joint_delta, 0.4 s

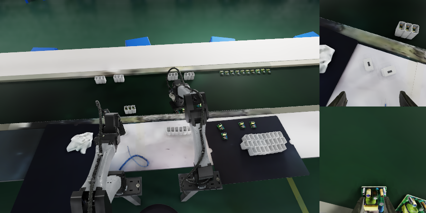R joints 6 142 105 -49 -1 -15, 478 -147 1, 8 3 -100, 35 -94 0, 25. L joints -2 55 34 -30 -14 -16, 269 232 178, 62 22 -75, 33 -94 -1, 66. Camera -157 8 984, 56 -3 -83, -7 -100 -1

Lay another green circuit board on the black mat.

R489376447504500485475 L500500500500500500501
